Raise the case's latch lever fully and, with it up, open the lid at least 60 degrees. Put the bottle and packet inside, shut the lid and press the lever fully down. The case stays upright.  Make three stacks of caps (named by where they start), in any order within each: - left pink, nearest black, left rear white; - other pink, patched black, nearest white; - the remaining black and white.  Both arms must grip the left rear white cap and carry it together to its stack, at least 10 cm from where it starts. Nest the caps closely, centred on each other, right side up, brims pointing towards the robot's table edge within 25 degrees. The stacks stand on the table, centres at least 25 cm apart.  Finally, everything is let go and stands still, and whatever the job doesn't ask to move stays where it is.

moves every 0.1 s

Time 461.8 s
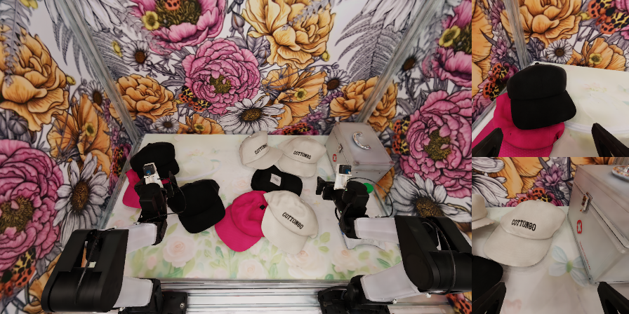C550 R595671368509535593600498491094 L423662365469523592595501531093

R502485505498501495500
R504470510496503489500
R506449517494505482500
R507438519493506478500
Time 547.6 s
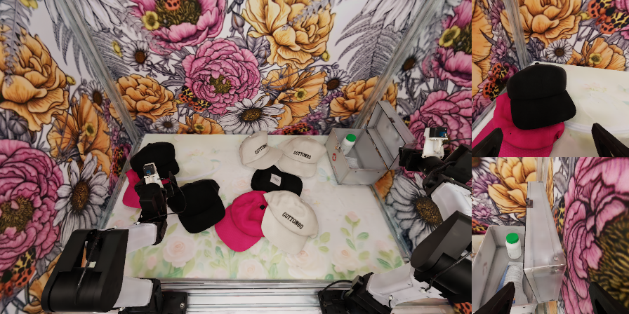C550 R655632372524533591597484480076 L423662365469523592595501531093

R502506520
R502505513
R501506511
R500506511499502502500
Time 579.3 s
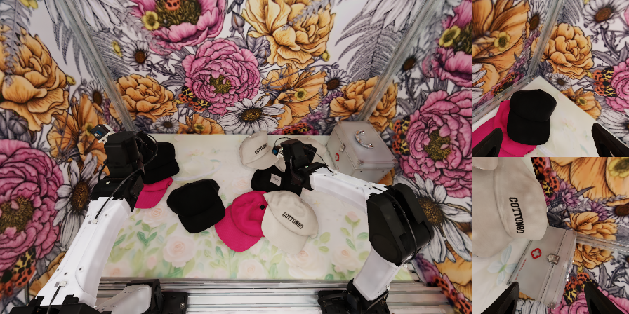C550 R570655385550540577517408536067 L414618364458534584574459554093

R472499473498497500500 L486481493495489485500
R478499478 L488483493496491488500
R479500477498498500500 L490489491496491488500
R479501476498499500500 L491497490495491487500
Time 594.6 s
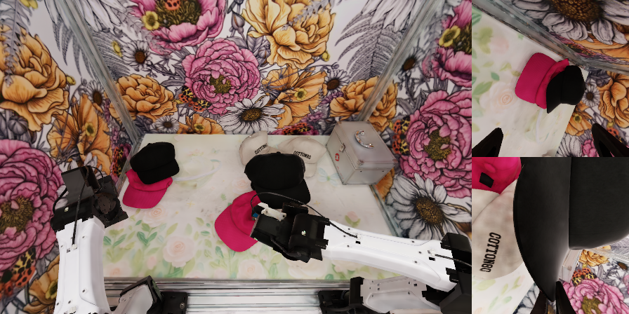C550 R544649327527550582508414550009 L401649331471578556463437568093

R538506494495506500492
R540510494494506499492
R548514494493508499492
R536509495495506499492
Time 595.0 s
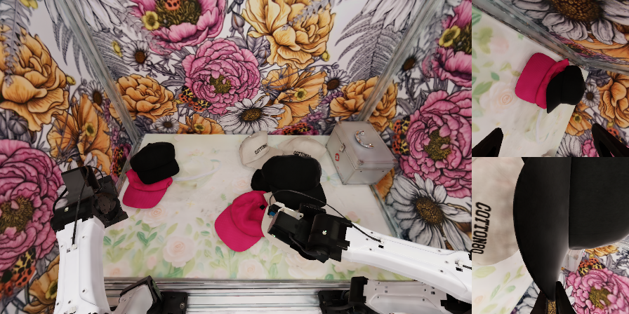C550 R559650325533553578514415551009 L401649331471578556463437568093

R533512495494504499492
R535516495494504499492
R543520494493505499492
R531514496495503499492
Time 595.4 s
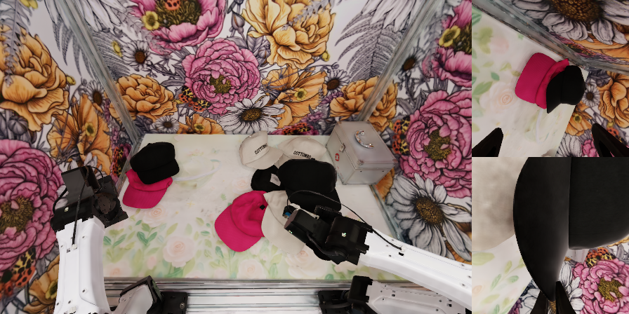C550 R571654324538555574518417553009 L401649331471578556463437568093

R528514496495503500492
R529516497494503500492
R538520496494504500492
R527515497495502500492
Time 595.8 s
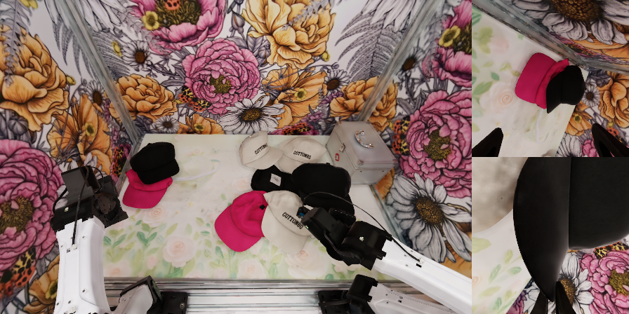C550 R583659322543557570522418554009 L401649331471578556463437568093

R525515498495501500492
R526516499494501500492
R535519498494503501492
R524514499495500501492
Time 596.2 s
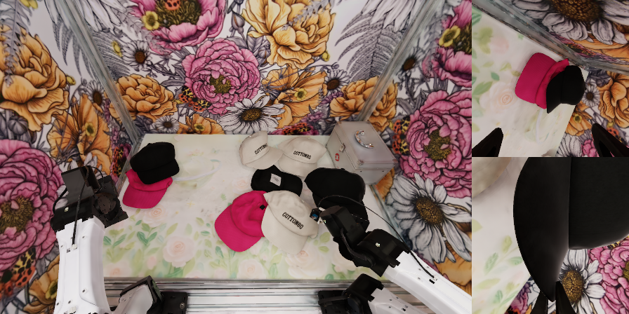C550 R593663321548559565525420554009 L401649331471578556463437568093

R521514501495499501492
R521514502496498502492
R526516501496500502492
R521514502496498502492
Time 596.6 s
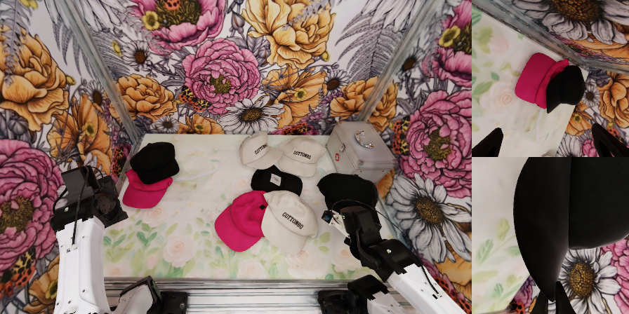C550 R606668318553562558530422556009 L401649331471578556463437568093

R507507507498494502492
R503505509499494502492
R504505508500495503492
R507505506500497503492
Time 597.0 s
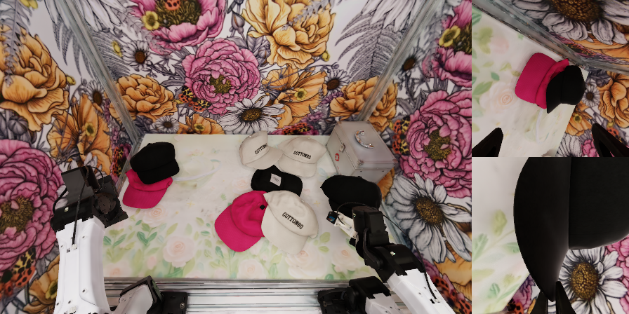C550 R609669318552563557530424557009 L401649331471578556463437568093

R506505506500497503492
R503504507501496502492
R502503507501496502492
R503503506501497502492
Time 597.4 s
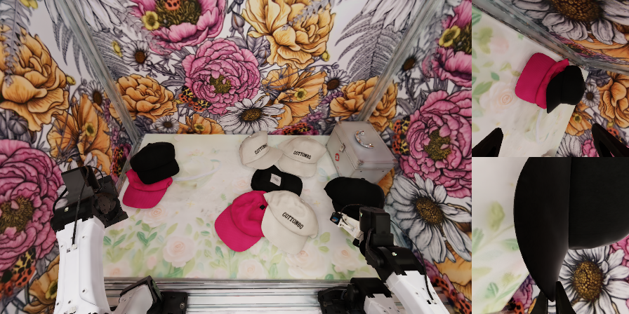C550 R613671318553564555531425558009 L401649331471578556463437568093

R503502507502497503492
R502502507502497503492
R499501507502496503492
R497499507502496502492
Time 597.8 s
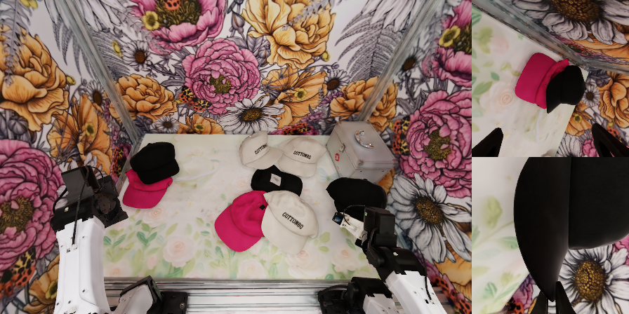C550 R615672318553565555531425559009 L401649331471578556463437568093

R496499507502496502492
R496499506502497502492
R496499506502497502492
R496499506502497503492
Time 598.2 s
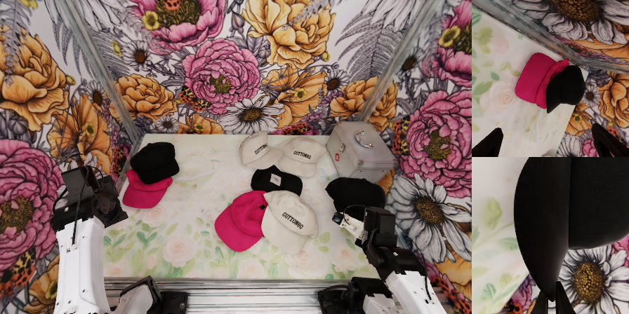C550 R614672318552565556531425559009 L401649331471578556463437568093

R497499505502498502492
R498499504
R499500503
hold
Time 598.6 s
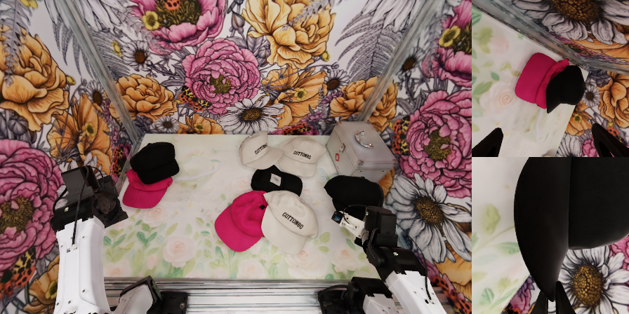C550 R614672319550564558531424558009 L401649331471578556463437568093

hold
hold
hold
hold
R501508499
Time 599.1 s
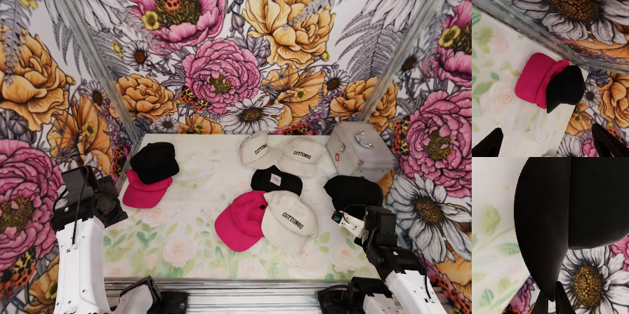C550 R614672319550565558531425558009 L401649331471578556463437568093

R501513499500499500492
R501514499
R500510501
R500505504503499500492
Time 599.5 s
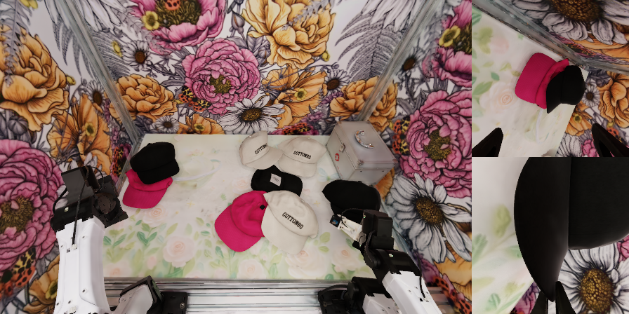C550 R614677318550566556531426560009 L401649331471578556463437568093

R500504504503499500492
R500506503
R500506502
R500506502
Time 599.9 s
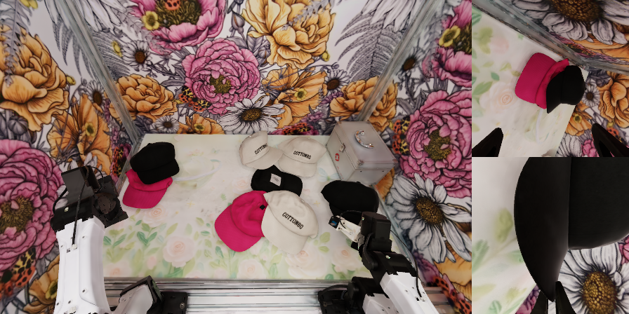C550 R614680319549565558530425559009 L401649331471578556463437568093

R500504502
R500501502
R500499502
R500499502
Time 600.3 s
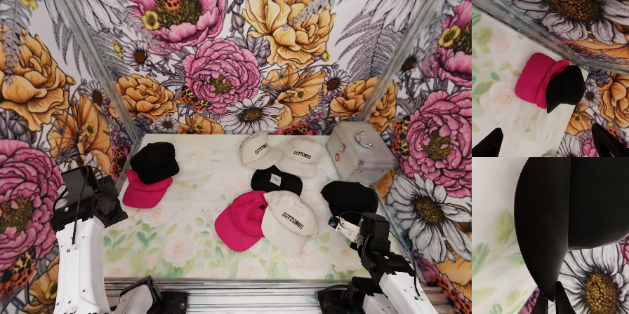C550 R614681319549565558530425558009 L401649331471578556463437568093

hold
hold
hold
hold
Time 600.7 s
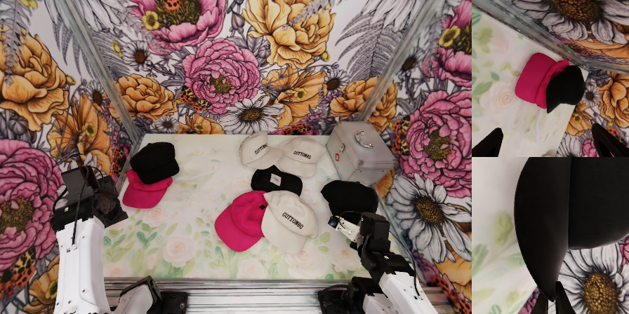C550 R614680319549564559530424558009 L401649331471578556463437568093

R500503500500500500520 L507508510501501502473
R500507500499500501520 L514516521502503505473
R499508499498500501516 L515520523502503505486
R499513498497500502500 L514526524502502505500
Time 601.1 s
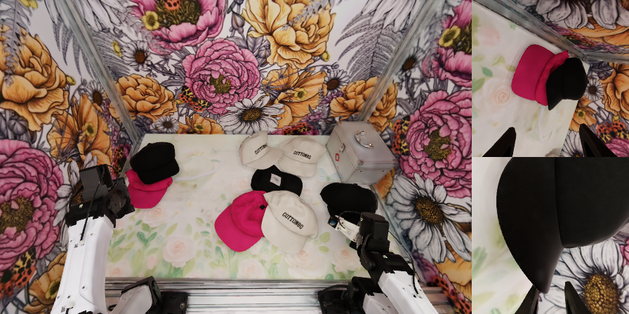C550 R614681320549564559530424558027 L406653337472576558470435570067

R498516497496500502500 L512523527504501507500
R498519497496500503500 L515524531505502508500
R498514497497500502500 L510517524505500506500
R498513498498501503500 L508516524506499506500
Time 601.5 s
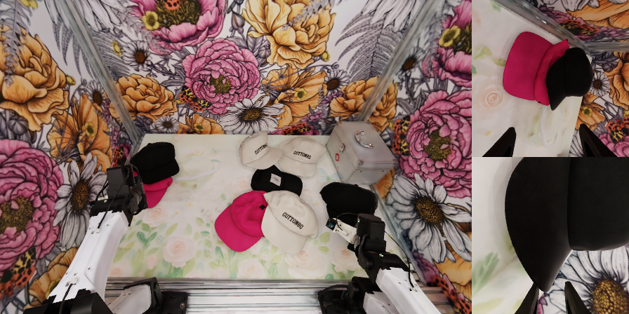C550 R614686319548567557531427561027 L411660345470573561478432570067

R498513499498501503500 L510517526507500507500
R497517499497501504500 L516524531506502507500
R498514498498501503500 L511519522504501505500
R496510496499502504500 L510516523505500506500
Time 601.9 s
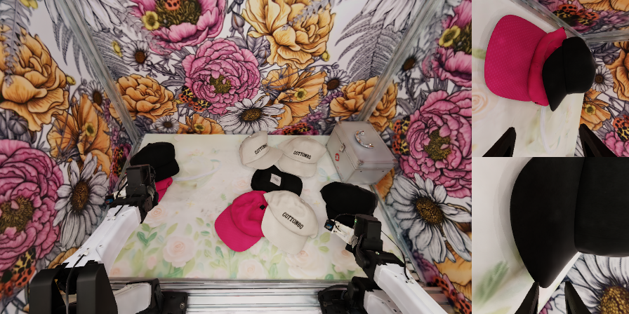C550 R613690319547570554532429563027 L416667353468569565485429569067

R495508494499503506500 L511515526507501507500
R493508492498504508500 L518523530506503508500
R494508491497504507500 L512520521504502506500
R491508487495506509500 L511516522505502507500
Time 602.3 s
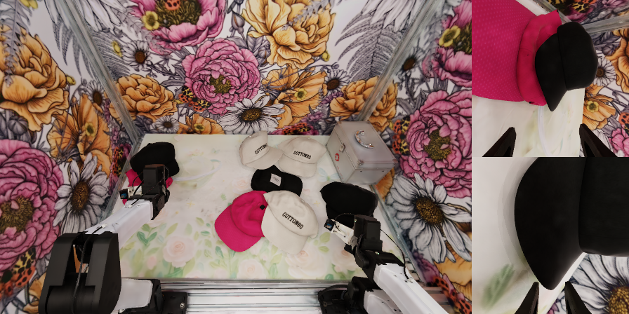C550 R612692318546571553538430561027 L421673362466565568492426566067

R488506484495507511500 L512514525506502508500
R485503482495509513500 L518522529505504509500
R488500485496507511500 L513517521504503507500
R490502485495507510500 L512512524506503507500
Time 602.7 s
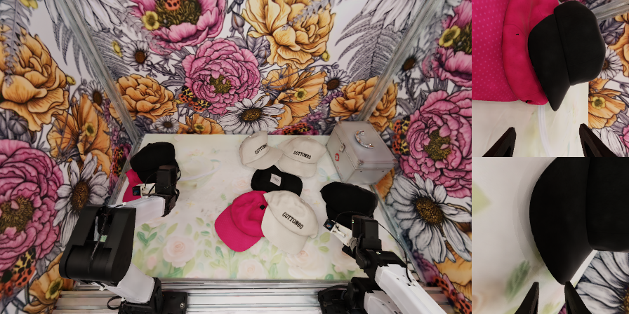C550 R610692316542576550548435559027 L426681369465561571499424565067

R491504484494507509500 L512507527507503507500
R490503485494506509500 L515512528506504508500
R490500487496505508500 L514511526506504507500
R493500490497504506500 L508503517505502505500
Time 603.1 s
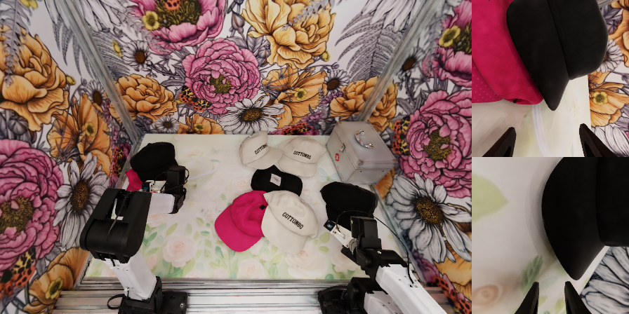C550 R608693313539580546555440558027 L431686376465557574507422563067

R495500492497502504500 L506500515505501505500
R496500494496501503500 L506500514504501504500
R497499495497501502500 L507505513503502504500
R497499496497500502500 L506508510501502504500
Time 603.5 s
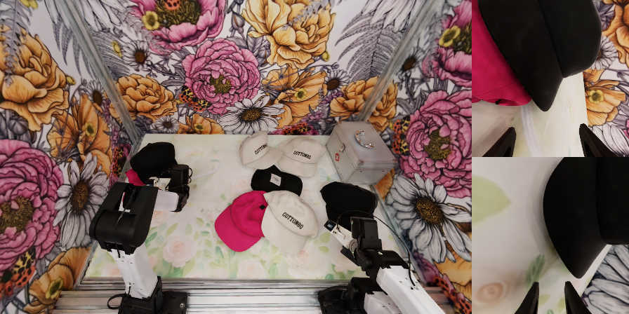C550 R607692312538580545557441557027 L432687380464553577510420559067

R497499496497500502500 L505506507501502504500
R497499496 L506505508502501503500
R498500497 L506504508502501503500
R499501498 L506506507501501503500
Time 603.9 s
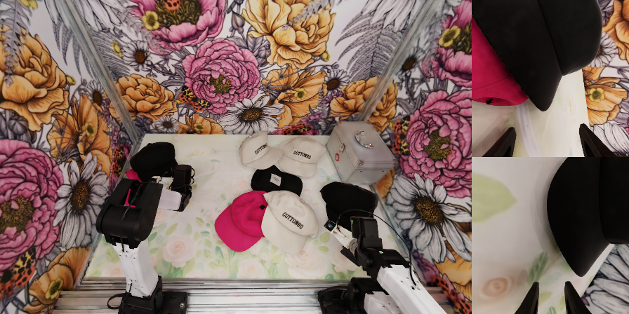C550 R607692311537582543558443558027 L434688382464551578512419558067

L504505505500501503500
L503504503
L501503501
L501503500
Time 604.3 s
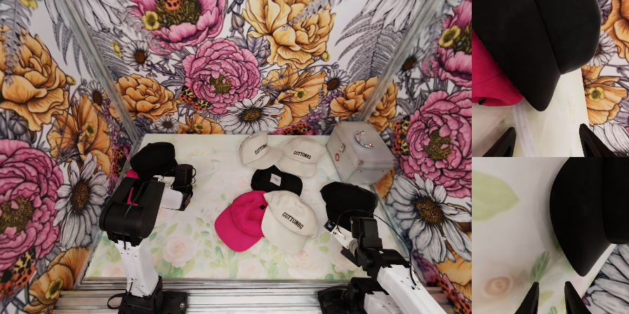C550 R606692311537582543558443558027 L434688384464550579513419557067

L501504500
L501504499
L501504499
L501502500
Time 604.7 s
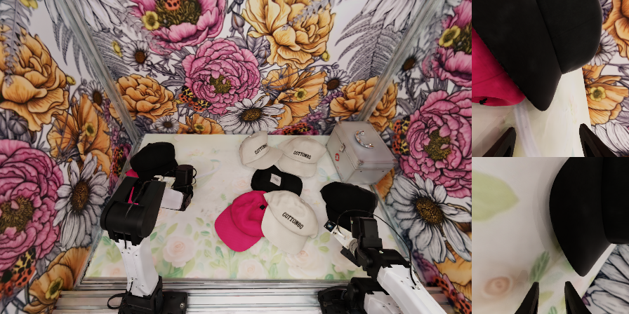C550 R606692311537582543558443558027 L435689384463550578514420558067

hold
hold
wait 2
L498502509
L497503517501500501500
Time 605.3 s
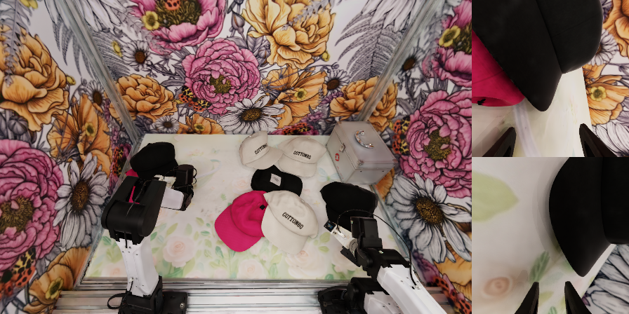C550 R606692311537582543558443558027 L435690385463550579515420558067

L496503518
L495502515
L492500512
L490499512
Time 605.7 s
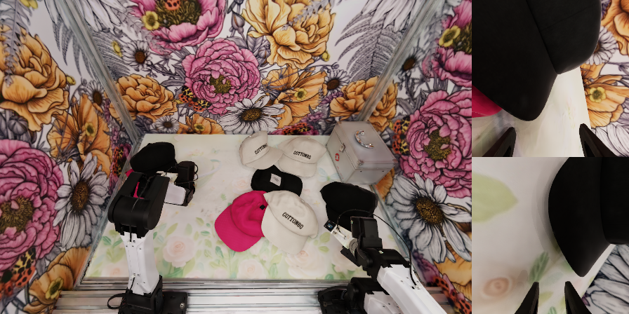C550 R606692311537582543558443558027 L435690390463548579516419557067

L491501508
L493503506
L495504506
L494503508
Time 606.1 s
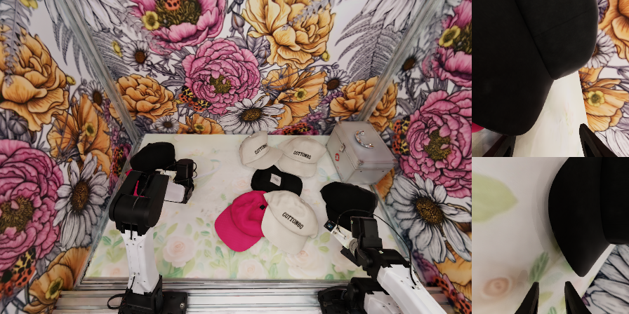C550 R606692311537582543558443558027 L433690393462547579516419556067

L493503509
L493504507
L495506503497501499500
L497506500497501499500
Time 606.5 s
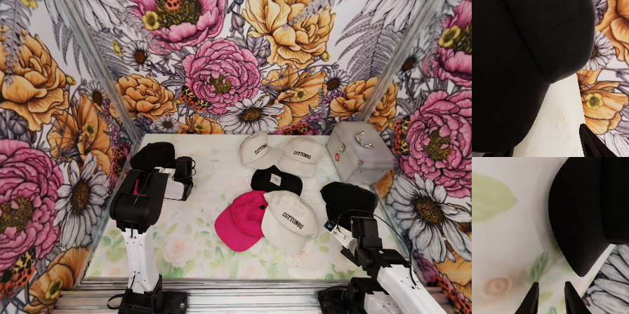C550 R606692311537582543558443558027 L432689395462547580516418556067

L498505499
L498505499
L498505500
L498504500
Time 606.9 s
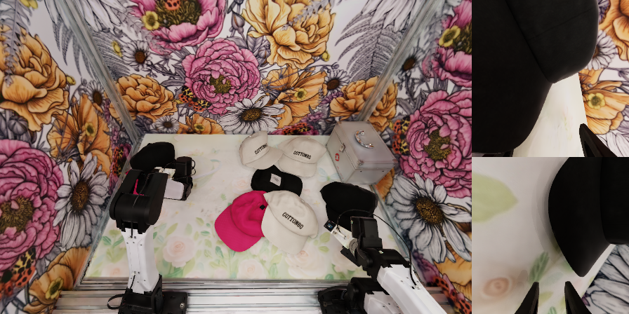C550 R606692311537582543558443558027 L432690395462548579516419557067

L498503500
hold
hold
hold
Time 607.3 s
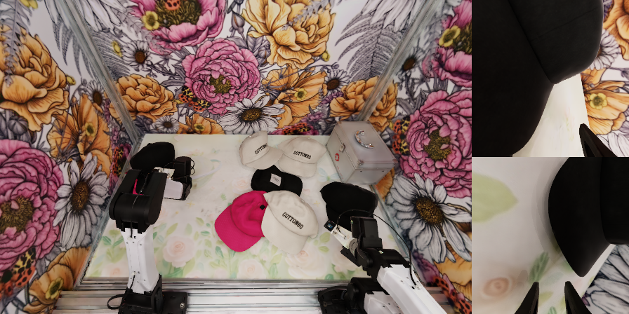C550 R606692311537582543558443558027 L431691395463549579515420558067

hold
hold
L500500500500500500491
L500500500500500500491
L500499500500500500482
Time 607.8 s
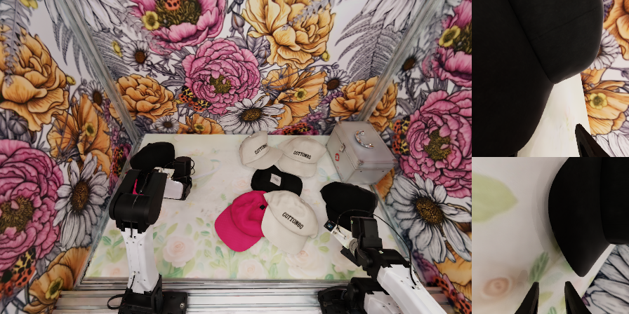C550 R606692311537582543558443558027 L431691395463549579515420558056

L500500500500500500482
L500499500501500500482
L500499500501500500482
L500499500501500500482
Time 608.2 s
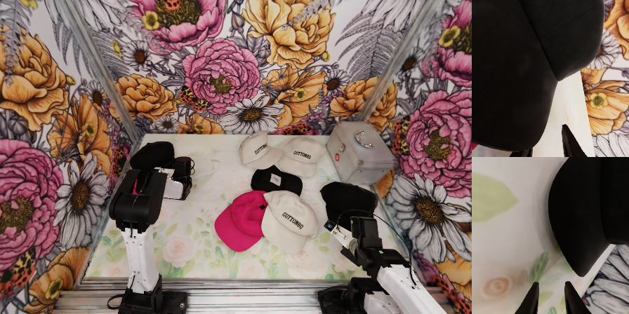C550 R606692311537582543558443558027 L431691395463549579515420558027

L500499500501500500482
L500499500501500500484
L500499500501500500487
L500500500500500500491
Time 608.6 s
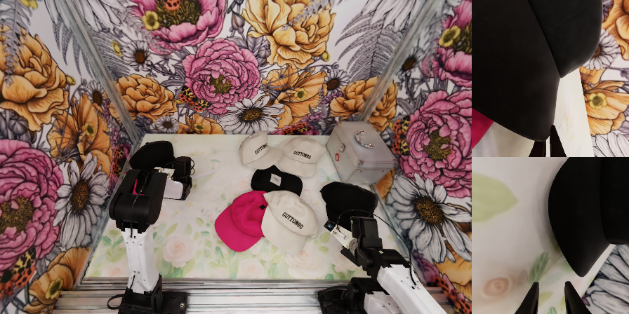C550 R606692311537582543558443558027 L431690395463549579515419557006

L500500499500500500494
L500500499500500500495
L500500499500500501495
hold
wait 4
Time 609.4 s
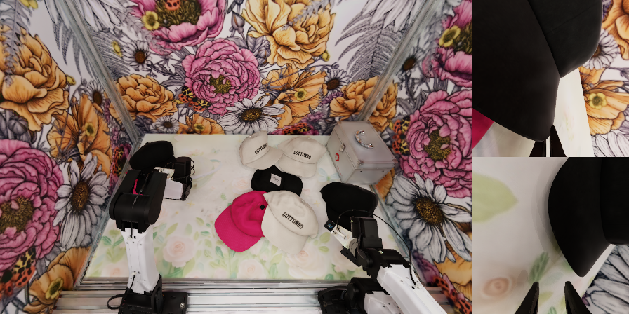C550 R606692311537582543558443558027 L431690395463549579516419557005

L500490500503500502496
L500480500507500503496
L500468500511500505496
L499456502515499506496
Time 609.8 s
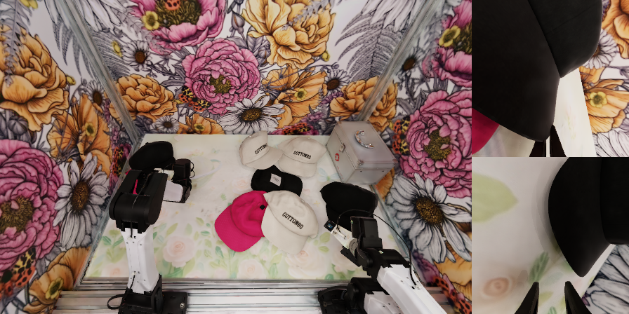C550 R606692311537582543558443558027 L431691393463547580519419556005

L498446504517498506496
L500439507519498506496
L501447507516499504496
L502460505512499503496
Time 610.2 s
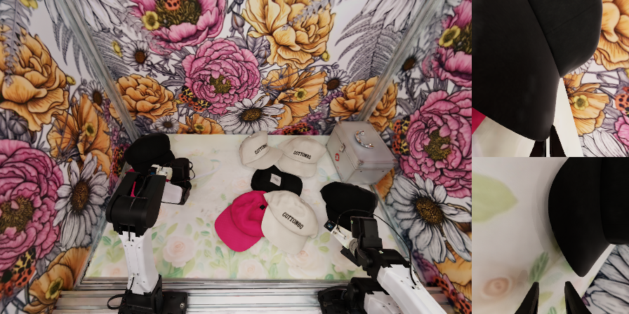C550 R606692311537582543558443558027 L430682394460536584523415547005

L502471503508499501496
L502477502506499501496
L502477502506499500496
L503477502506500500496
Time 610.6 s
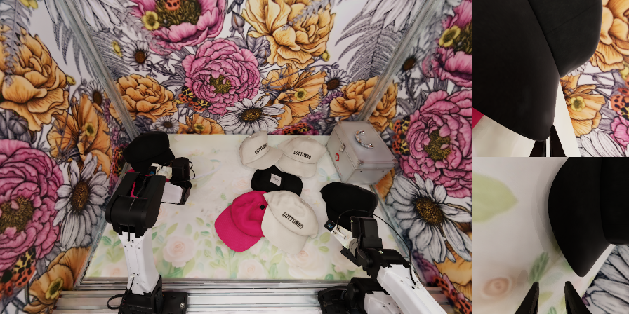C550 R606692311537582543558443558027 L430680395459534585523414546005

L502479502506500500496
L501485501504500500496
L500494500
hold
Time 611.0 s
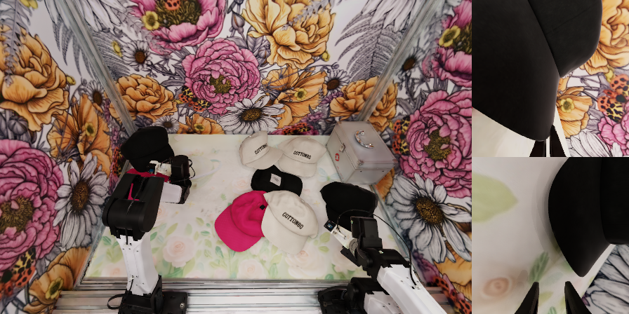C550 R606692311537582543558443558027 L430674395459529586523412541005

L501503500
L501503500
L501503500
L500503500
L500503500
L500503500
L500503500
L500502500
L500502500
L515504504
L529505508498501498496
L528504509
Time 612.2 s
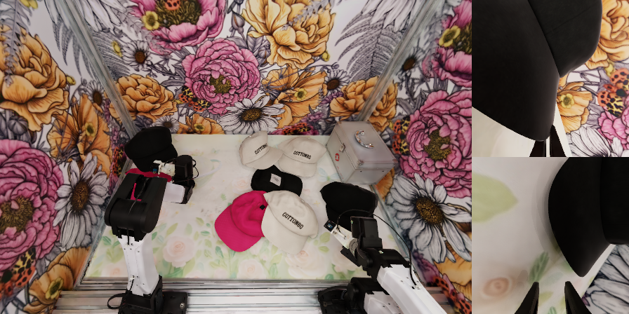C550 R606692311537582543558443558027 L436674396461530587524412541005

L531506512498500497496
L529511511497498497496
L531514512496497498496
L537514512496498497496
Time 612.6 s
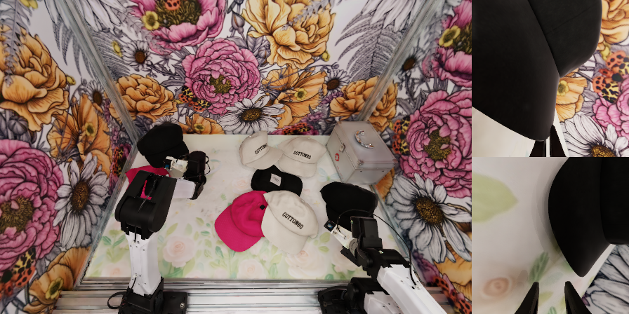C550 R606692311537582543558443558027 L448674400463531588524412541005

L539514512496498497496
L535514511496497497496
L534515511495497498496
L534516510495497498496
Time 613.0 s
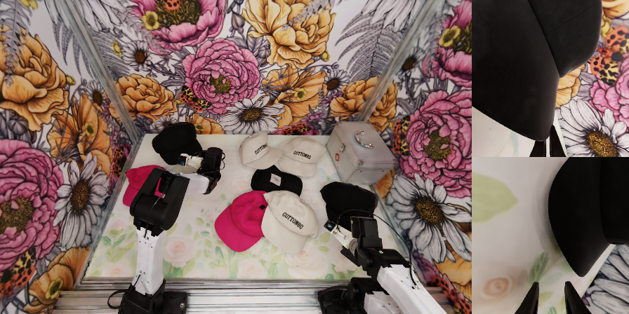C550 R606692311537582543558443558027 L460675404466533588522412542005

L533516510495497498496
L535517509495497498496
L536517509494497499496
L534517509494497499496
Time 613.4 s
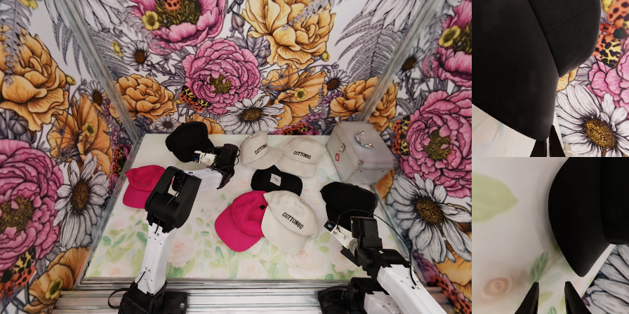C550 R606692311537582543558443558027 L474675408467536587520412544005

L533517508494497499496
L529518507494497499496
L524519506495496500496
L519519504495496501496
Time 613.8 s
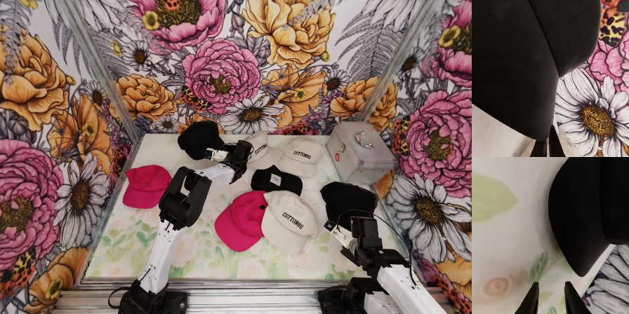C550 R606692311537582543558443558027 L488676412470539587518413545005

L510518501495496501496
L507517501496497501496
L505515501496497501496
L506513503497497501496
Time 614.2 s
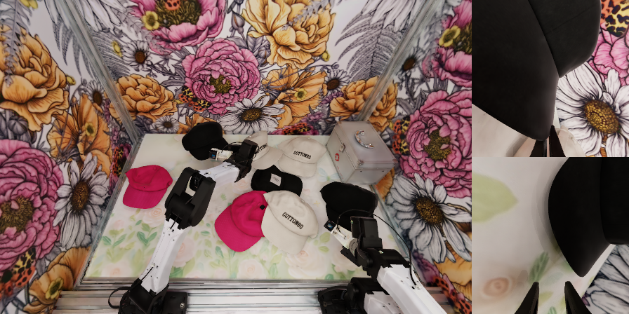C550 R606692311537582543558443558027 L492678412469541586518414548005

L507513502497497501496
L507513501497497501496
L506514501497497501496
L505514501498497501496
